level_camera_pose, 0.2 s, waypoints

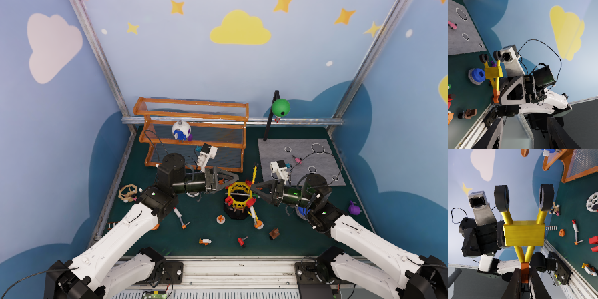R 112 608 341, -96 6 26, 11 98 19, 8. L 37 546 336, 98 10 17, 16 -91 -37, 49. Camera 882, 2 77 64, 100 -2 0
R528652335404506526511598519008 L509637334598510517516409463049

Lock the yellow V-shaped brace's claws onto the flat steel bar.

R525641326402484510489591540000 L509633334598508517514409460050
